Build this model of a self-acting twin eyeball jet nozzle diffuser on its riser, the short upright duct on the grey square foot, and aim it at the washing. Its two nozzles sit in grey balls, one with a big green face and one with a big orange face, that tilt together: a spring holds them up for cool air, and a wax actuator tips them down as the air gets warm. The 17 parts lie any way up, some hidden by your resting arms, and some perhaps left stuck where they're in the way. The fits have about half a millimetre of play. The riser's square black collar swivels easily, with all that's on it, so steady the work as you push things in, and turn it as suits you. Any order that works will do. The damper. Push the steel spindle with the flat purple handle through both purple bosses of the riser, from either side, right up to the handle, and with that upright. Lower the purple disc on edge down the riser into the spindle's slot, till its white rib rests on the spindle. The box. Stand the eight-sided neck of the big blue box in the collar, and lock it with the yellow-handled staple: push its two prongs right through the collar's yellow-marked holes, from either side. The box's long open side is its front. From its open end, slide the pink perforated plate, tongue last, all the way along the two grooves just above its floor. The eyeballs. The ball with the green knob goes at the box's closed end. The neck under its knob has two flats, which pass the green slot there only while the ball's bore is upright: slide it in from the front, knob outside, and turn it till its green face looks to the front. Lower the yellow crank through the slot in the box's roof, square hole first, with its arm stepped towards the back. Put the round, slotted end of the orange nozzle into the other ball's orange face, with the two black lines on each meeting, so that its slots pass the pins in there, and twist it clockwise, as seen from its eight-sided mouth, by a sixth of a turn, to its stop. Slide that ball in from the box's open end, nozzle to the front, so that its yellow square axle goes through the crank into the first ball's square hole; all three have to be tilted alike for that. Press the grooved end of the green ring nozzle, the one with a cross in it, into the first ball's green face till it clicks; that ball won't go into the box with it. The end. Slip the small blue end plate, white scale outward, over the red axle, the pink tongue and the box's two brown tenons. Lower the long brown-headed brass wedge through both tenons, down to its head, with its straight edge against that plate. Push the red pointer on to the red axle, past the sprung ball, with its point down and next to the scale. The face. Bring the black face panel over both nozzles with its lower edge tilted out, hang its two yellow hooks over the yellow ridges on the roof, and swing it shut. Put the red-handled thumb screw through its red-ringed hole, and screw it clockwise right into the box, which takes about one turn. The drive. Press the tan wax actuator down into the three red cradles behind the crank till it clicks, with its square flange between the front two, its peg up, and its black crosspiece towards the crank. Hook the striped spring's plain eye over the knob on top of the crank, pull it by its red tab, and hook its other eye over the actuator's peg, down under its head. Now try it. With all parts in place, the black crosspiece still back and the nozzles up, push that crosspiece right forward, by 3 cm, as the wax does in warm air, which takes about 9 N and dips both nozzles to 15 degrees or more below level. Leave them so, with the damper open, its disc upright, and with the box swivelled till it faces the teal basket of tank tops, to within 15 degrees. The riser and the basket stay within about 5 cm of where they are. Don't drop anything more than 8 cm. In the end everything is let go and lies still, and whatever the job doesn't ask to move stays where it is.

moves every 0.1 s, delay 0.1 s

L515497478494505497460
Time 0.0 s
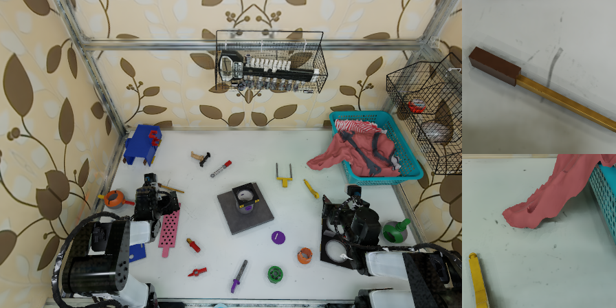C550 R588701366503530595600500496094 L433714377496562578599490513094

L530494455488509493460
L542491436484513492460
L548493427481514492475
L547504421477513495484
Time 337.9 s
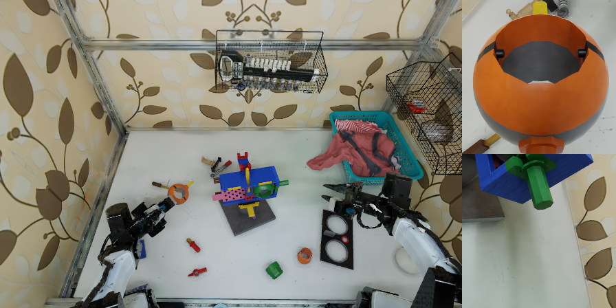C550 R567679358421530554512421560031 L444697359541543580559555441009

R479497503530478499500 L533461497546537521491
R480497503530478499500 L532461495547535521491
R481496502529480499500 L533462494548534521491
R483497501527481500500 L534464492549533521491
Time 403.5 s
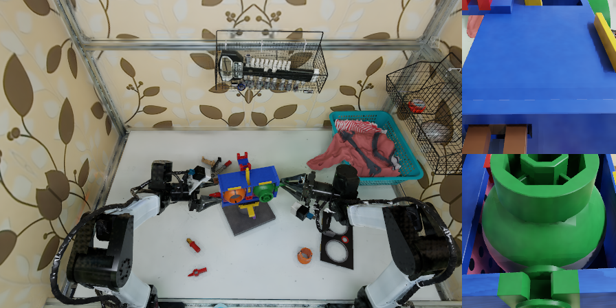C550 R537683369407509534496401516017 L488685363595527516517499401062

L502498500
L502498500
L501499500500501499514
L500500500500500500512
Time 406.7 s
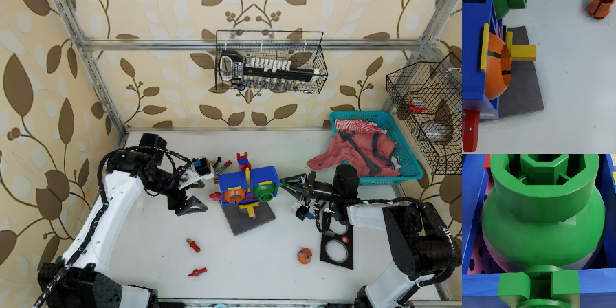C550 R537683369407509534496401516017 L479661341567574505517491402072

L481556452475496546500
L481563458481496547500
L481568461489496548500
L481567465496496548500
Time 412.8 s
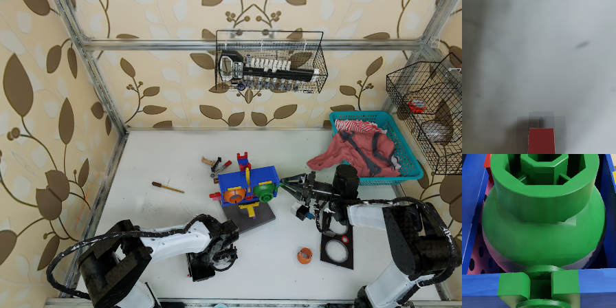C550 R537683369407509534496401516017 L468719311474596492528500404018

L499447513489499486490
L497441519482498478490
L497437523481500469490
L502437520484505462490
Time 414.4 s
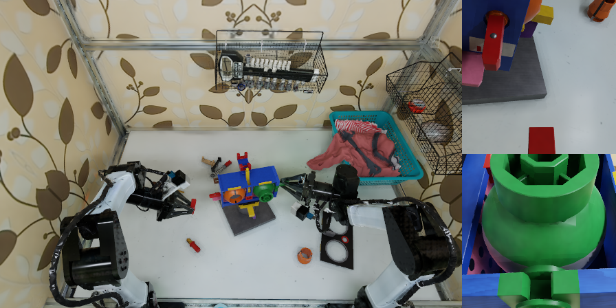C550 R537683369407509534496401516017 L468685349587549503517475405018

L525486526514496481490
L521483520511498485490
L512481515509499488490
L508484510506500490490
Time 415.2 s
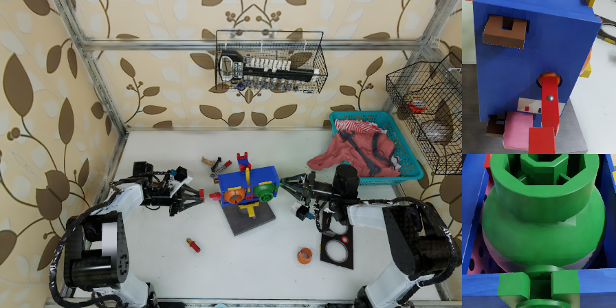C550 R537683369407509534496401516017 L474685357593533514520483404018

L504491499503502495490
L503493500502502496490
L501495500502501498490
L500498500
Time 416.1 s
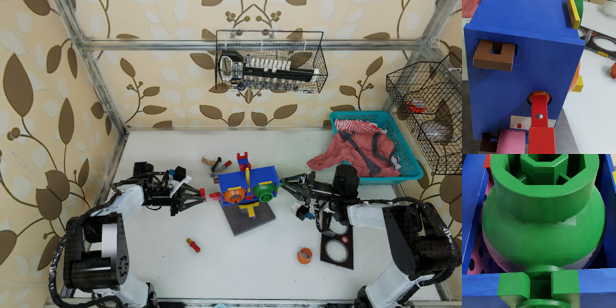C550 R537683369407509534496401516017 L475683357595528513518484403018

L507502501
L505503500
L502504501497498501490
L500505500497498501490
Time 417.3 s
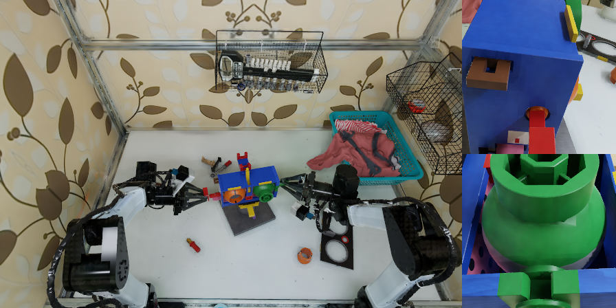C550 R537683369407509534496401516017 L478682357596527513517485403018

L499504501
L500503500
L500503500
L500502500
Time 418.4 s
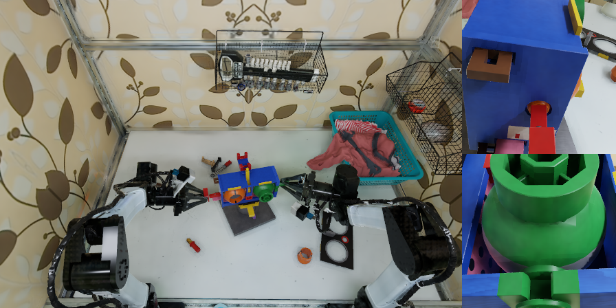C550 R537683369407509534496401516017 L478683357595528513518483403018

L504500502
L504500502
L503499502
L502498501
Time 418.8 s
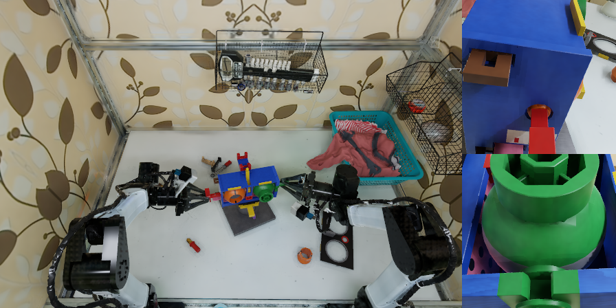C550 R537683369407509534496401516017 L479684357595528513518483403018

L501498501
L501498501
L501498501
L501498500
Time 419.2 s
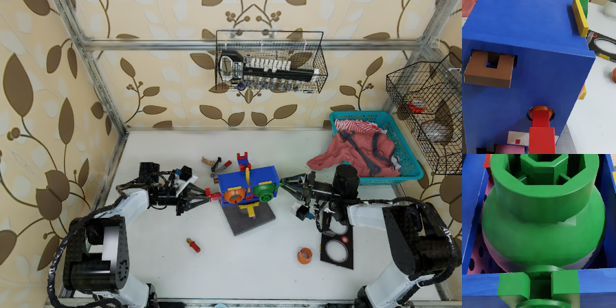C550 R537683369407509534496401516017 L479684358595528513518483403018

L500498500
L500498500
L500498500
L500498500
hold
L500498500
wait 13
L503499500
L506499501
L507499501
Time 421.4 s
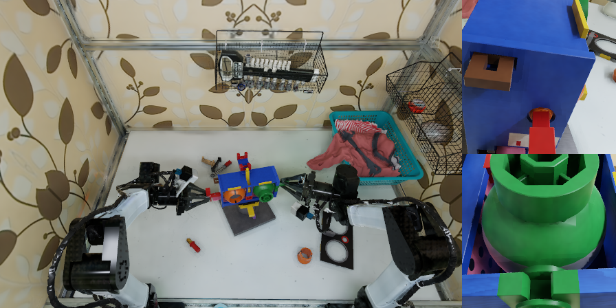C550 R537683369407509534496401516017 L480683358595528513518484403018

L508501501
L509501502
L508501502
L508501502
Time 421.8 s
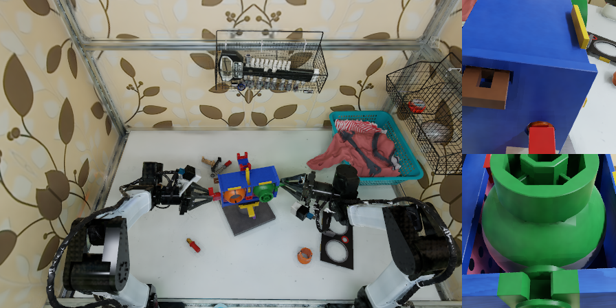C550 R537683369407509534496401516017 L482683358595528512517484403018

L508501502
L508501502
L510500502
L510501503
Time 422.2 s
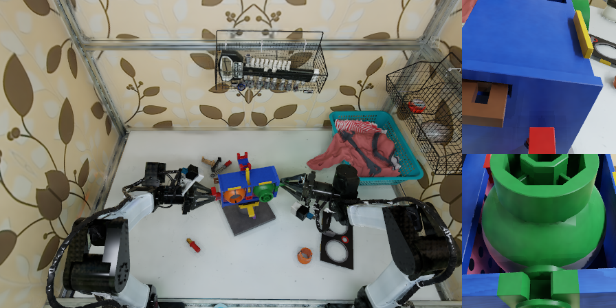C550 R537683369407509534496401516017 L484683358595528512518483403018

L509501502
L509499501502501500490
L509498500502502499490
L509498499503502499490
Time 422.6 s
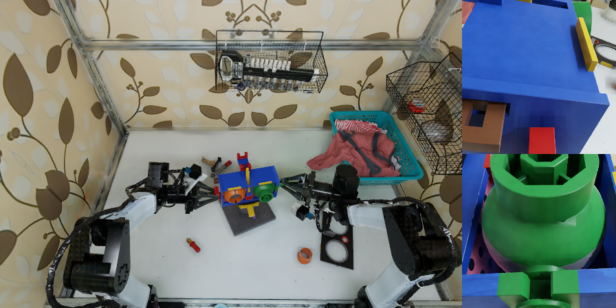C550 R537683369407509534496401516017 L486683359595528512517483403018

L507498499502502499490
L505498498
L505498498
L505498498
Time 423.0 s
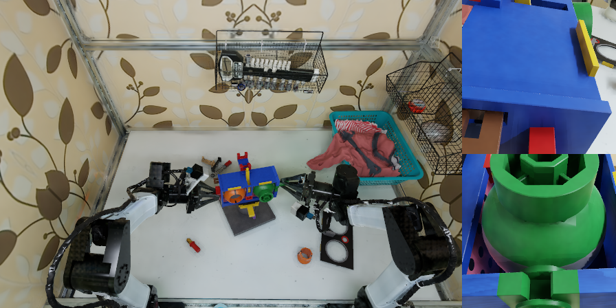C550 R537683369407509534496401516017 L487683359595528512517484403018

L505498498
L505498498
L504498498
L504498498
L502499499501501499490
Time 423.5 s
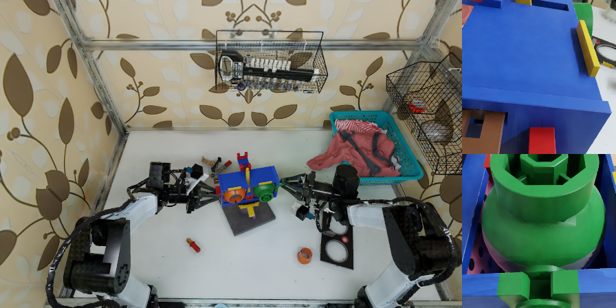C550 R537683369407509534496401516017 L487683359595528513518484403018

L500500500500500500490
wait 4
L500500500500500500514
L500500500501500500509
L500500500501500500507
L498501501
L498501501
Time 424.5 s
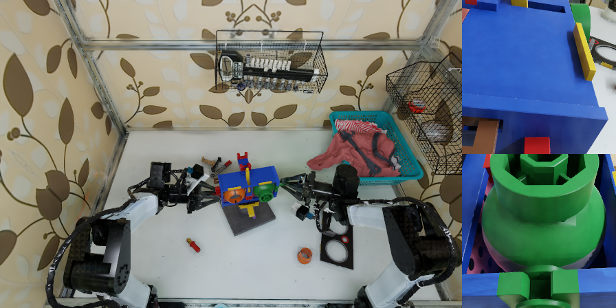C550 R537683369407509534496401516017 L487683359595528512517485403027

L498501501
L498501501
hold
R500500500500500500514
R500499500500500500513
R500500500499500500508
R500502500
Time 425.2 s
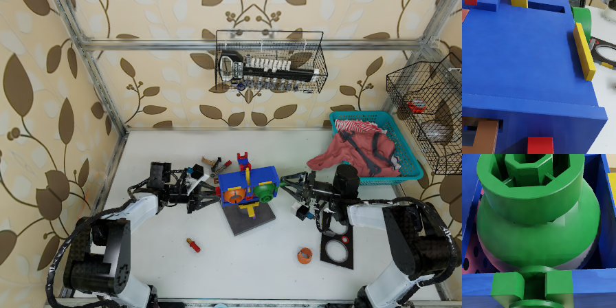C550 R537682369406508534496401514029 L487683359595528512517485403027

R501502500
R501502500
R501502500
R501502500
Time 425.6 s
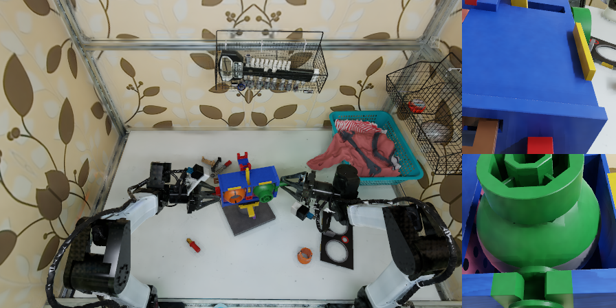C550 R537682369406509534496401514029 L487683359595528512517485403027

hold
hold
R510499497 L487497499
R519498493 L475494498499499501500
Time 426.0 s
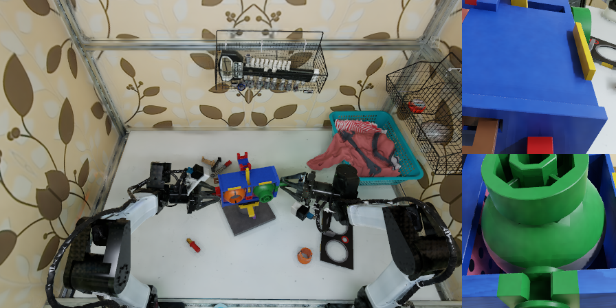C550 R537683369406509534496401516029 L487683359595528512517485403027

R524498490 L468491497
R524501488 L470487496
R516504488 L480489492
R510504489 L487494490497503499500
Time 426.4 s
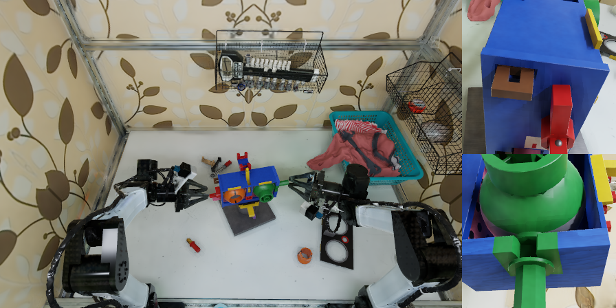C550 R545680368407508536497401516029 L476680360594529516521488403027

R504507490 L495499491496503499500
R502508491 L498501494496502499500
R500509493 L500501497496502499500
R500508493 L500500500496501498500
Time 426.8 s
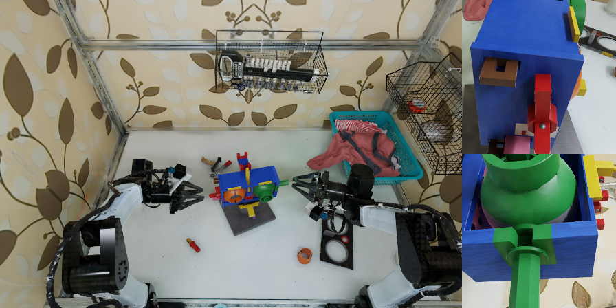C550 R546680367406508534497401515029 L475680357595529514519487403027

R500507494 L500500501497501498500
R500507494 L500500502497501498500
R500506496
R500503498
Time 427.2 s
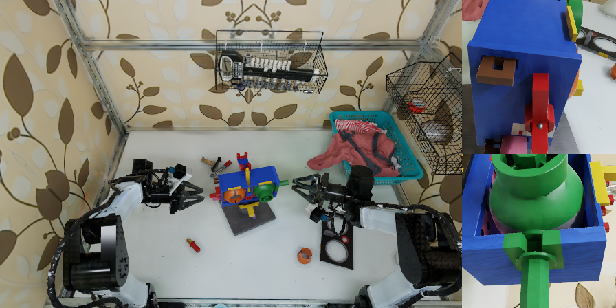C550 R546681366406509534496401516029 L475680357595529513518485403027

hold
hold
hold
hold
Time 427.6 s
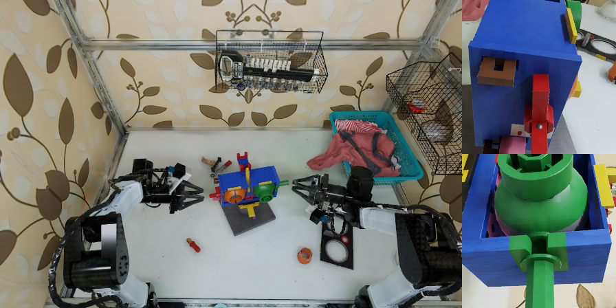C550 R546682365406509534496401516029 L475680357595528512517484403027

R509498495488508501500 L487503507488493503505
R518496491477516502500 L473506513477486506505
R526494488467523504500 L463509517467479509500
R530497490461527505500 L460515515461477511500
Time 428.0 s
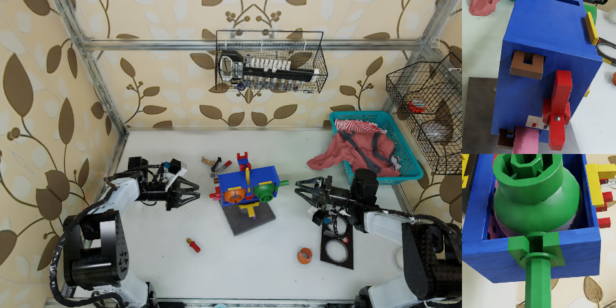C550 R548679362409511539498403524029 L470679361594530517525475406031

R531506491456529507500 L461519512457475510500
R532512490453531508500 L461521512456473510500
R532514489452532509500 L460521511456471509500
R533514488452533510500 L459520512457470508500
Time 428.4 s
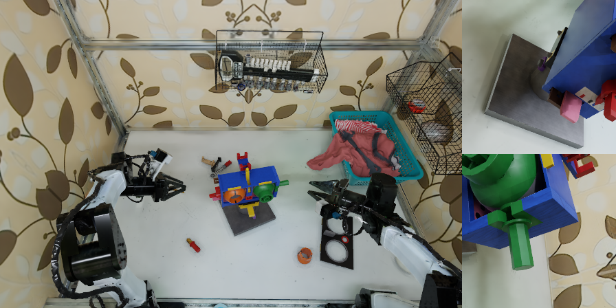C550 R557675358420522556513415552029 L458681367586543526548447430031

R534511488454535510500 L458520513458469507500
R535506488456536510500 L457520513458467507500
R536503486459537510500 L458520512459466506500
R537503485460538510500 L458519512460464506500
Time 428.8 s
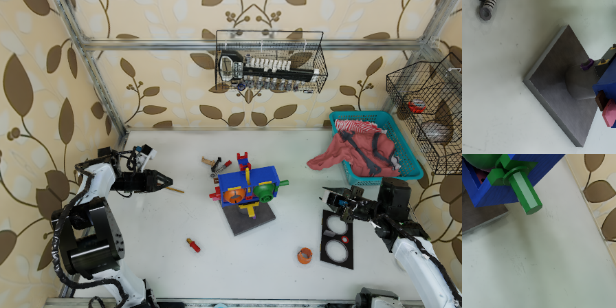C550 R566675354437540566539443572029 L445684372576557531565430470031

R537504483461539509500 L457519512462463505500
R537503482462540509500 L456519512463462505500
R538502480464541508500 L455519512464460504500
R539501479466542507500 L455519512465459504500
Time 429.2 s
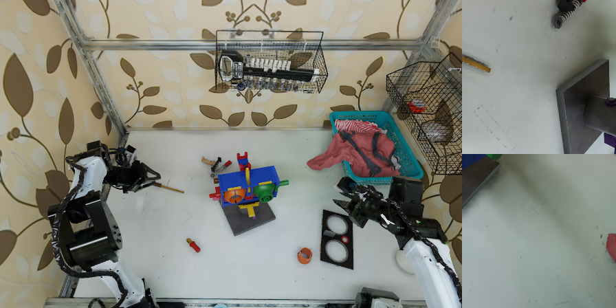C550 R576674350456559567567472569029 L433687378564569534568428517031

R539501478467543506500 L455518512466458504500
R539501478468544505500 L455518512468457504500
R538502479471542503500 L457517510471459504500
R536501479474540502500 L460516508473461504500
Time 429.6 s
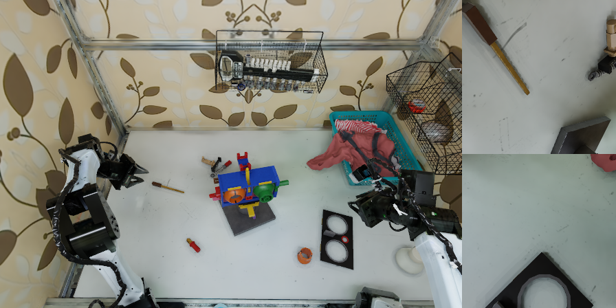C550 R586672344477577560590493544029 L421690383552579534553440560031

R529501483480532500500 L468514504478469504500
R523500487485525499500 L475512501483476505500
R516500492491516499500 L484511497488484504500
R511499496495510499500 L488509496491490504500
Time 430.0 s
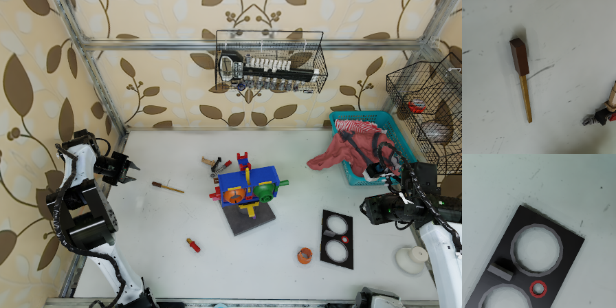C550 R593673339491587548598500518029 L414692386543585532534452581031

R508498500498507498500 L490508497494494505500
R507496502499505498500 L491507497495496505500
R506496504500504498500 L491507497495496505500
R506495504500503498500 L492507497496497505500
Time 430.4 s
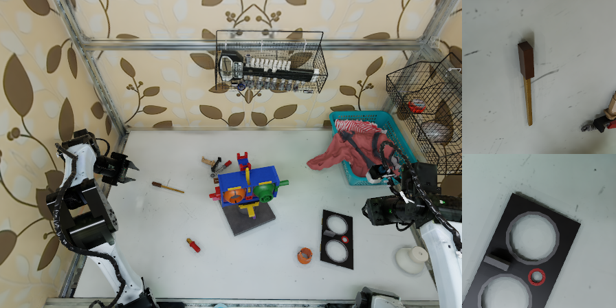C550 R594673338494589546599500513029 L413693386541586531530455584031

R504496504 L493506498497497504500
R503497503 L495504498498498503500
R502499501 L497503499
L499502499
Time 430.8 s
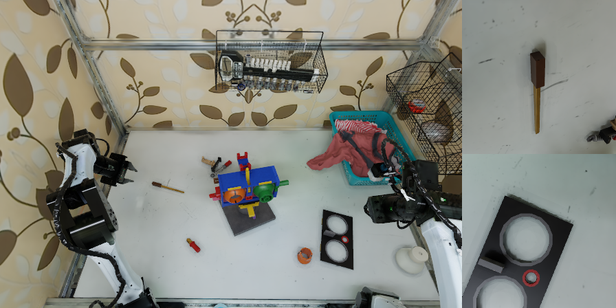C550 R595672339496589546599499511029 L411694385537588529529459586031

hold
hold
hold
hold
hold
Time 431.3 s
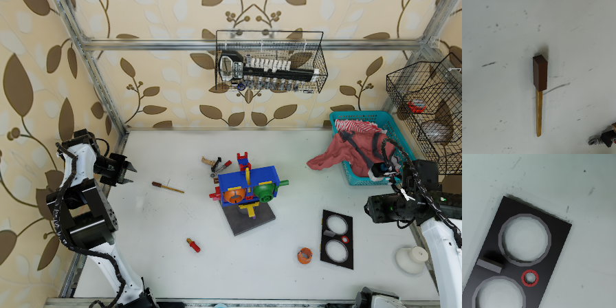C550 R595672339496589546599499511029 L410694385536588529529459586031

hold
hold
hold
hold
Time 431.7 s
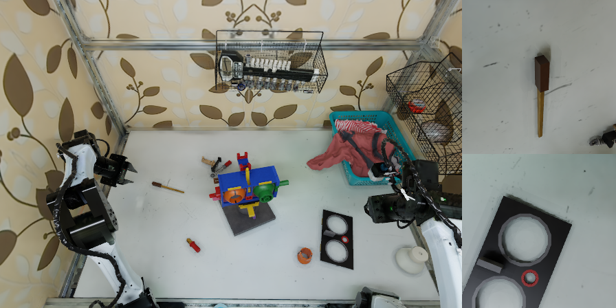C550 R595672339496589546599499511029 L411695385536589529529460587031

L506510505494501501500
L512520510489500503500
L515530514483500505500
L519534515481500506500
L517533512480499507500
L513531509479498508500
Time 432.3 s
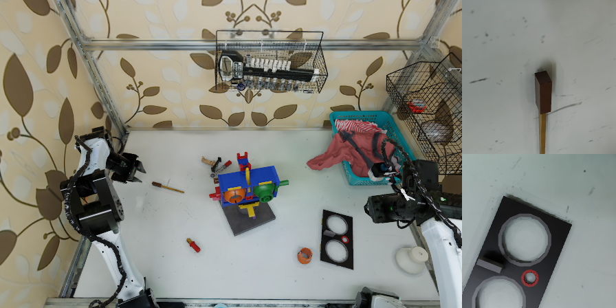C550 R595672339496589546599499511029 L416704391534593516532472590031

L512530507479498508500
L512530505479498508500
L511528498482498506500
L509525492485498505500
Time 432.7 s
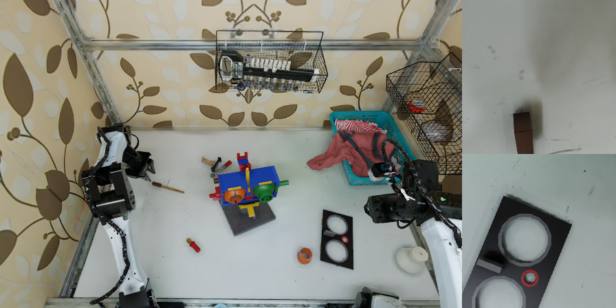C550 R595672339496589546599499511029 L420714397528596501533489594031

L506519488489498503500
L504515491493499503500
L502511493495499502500
L502512493496500502500
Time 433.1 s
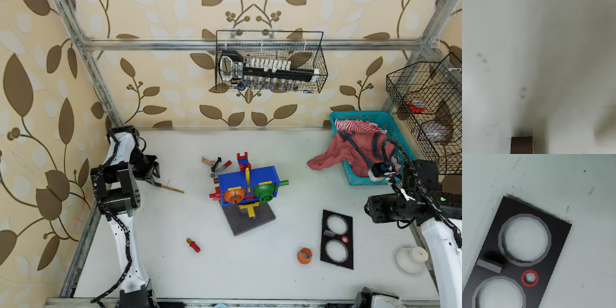C550 R595672339496589546599499511029 L423720396527596494532497595031

L501509495497500502500
L501507495497500502500
L501504497497500502500
L501503496497500501500
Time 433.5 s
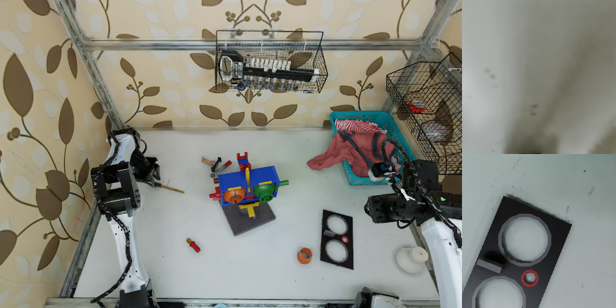C550 R595672339496589546599499511029 L423722396526596493532498595031

L502503496497501501500
L502503496497501501500
L502503496497501501500
L501502496
L500501497
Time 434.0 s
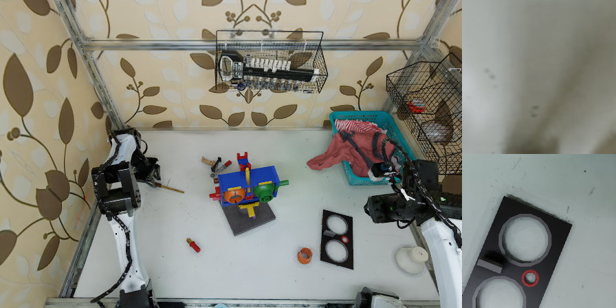C550 R595672339496589546599499511029 L423722395526596492532499595031

hold
hold
hold
L500499501501500500469
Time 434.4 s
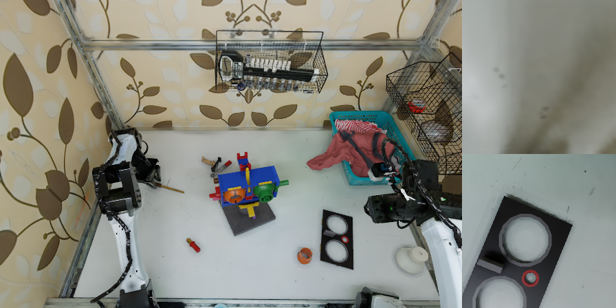C550 R595672339496589546599499511029 L423722395525596490532501595031

L500499501501500500469
L500500501501500500488
L500500501501500500491
L500499501501500500491
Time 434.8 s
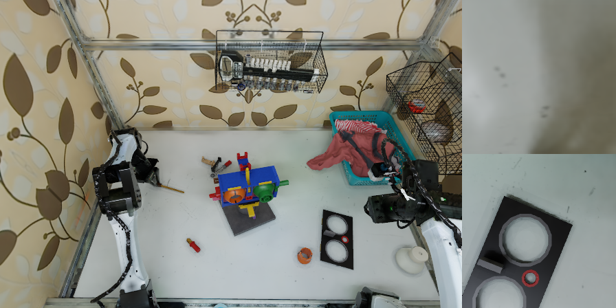C550 R595672339496589546599499511029 L423722395525596490532501595010

L500500501501500500491
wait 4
R484497504502502504500 L500492500
R468494507504504509500 L501484499499500499491
R456491510505507513500 L503467498502502498491
R455489511506511514500 L505451498504504498491
R457488512505514516500 L513436492514512496491
